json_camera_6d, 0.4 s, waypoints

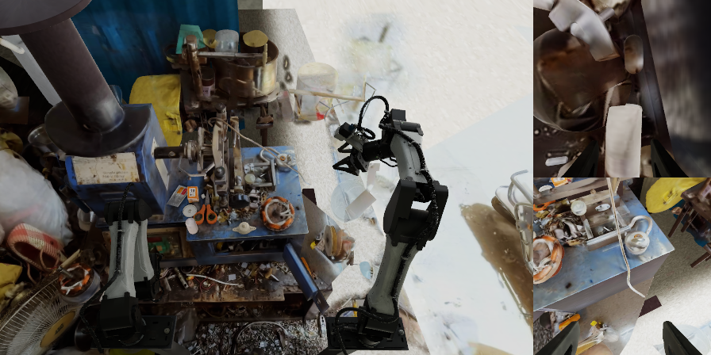R 226 -60 983, -72 15 68, 35 -76 54, 68. L -441 374 1169, -39 17 91, 16 -96 24, 43. Camera 933, 2 -57 -82
{"right": {"position": [0.226, -0.060, 0.983], "rotation": [-0.594, -0.630, -0.499, 0.353, -0.762, 0.542], "gripper": 0.068}, "left": {"position": [-0.441, 0.374, 1.169], "rotation": [-0.907, -0.242, -0.344, 0.163, -0.956, 0.245], "gripper": 0.043}}

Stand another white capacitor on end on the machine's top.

{"right": {"position": [0.226, -0.060, 0.983], "rotation": [-0.594, -0.631, -0.499, 0.353, -0.762, 0.543], "gripper": 0.067}, "left": {"position": [-0.442, 0.377, 1.179], "rotation": [-0.907, -0.251, -0.338, 0.177, -0.956, 0.235], "gripper": 0.044}}
